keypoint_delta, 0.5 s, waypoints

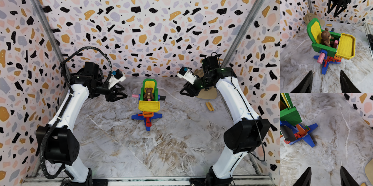R 255 610 555, -48 80 36, 56 -4 83, 48. L -66 577 499, 84 48 23, 28 -4 -96, 47. Camera 867, 2 76 65, 100 -3 0

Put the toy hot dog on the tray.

R545536529512507519538506509 L500496497501500497499498505
